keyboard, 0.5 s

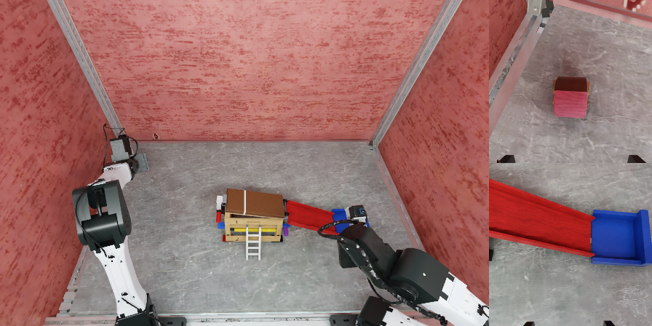R 286 673 286, 2 73 69, 99 -9 7, 43. L -425 796 647, -24 70 67, 94 0 34, 68. Camera 885, 1 77 64, 100 -1 0

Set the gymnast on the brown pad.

R> d1 r4 s10 i4 q1 j4
